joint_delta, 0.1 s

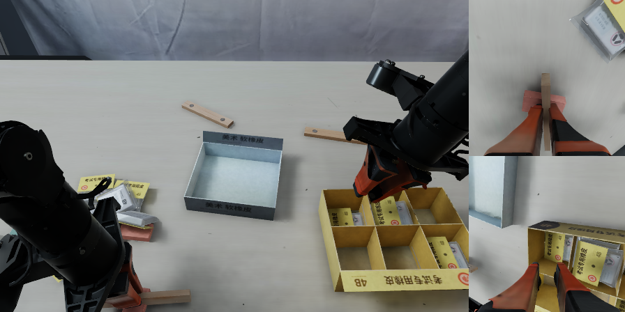R joints 5 106 -66 32 60 -15, 325 -171 89, -2 42 -90, 2 -90 -43, 18. L joints -21 93 -40 -28 37 -101, 207 118 34, 0 -29 -96, 100 8 -2, 7. Camera -11 -12 476, 71 2 -71, 2 -100 -1

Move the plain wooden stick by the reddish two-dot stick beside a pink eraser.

R500500500500500500501 L499501508493487506493
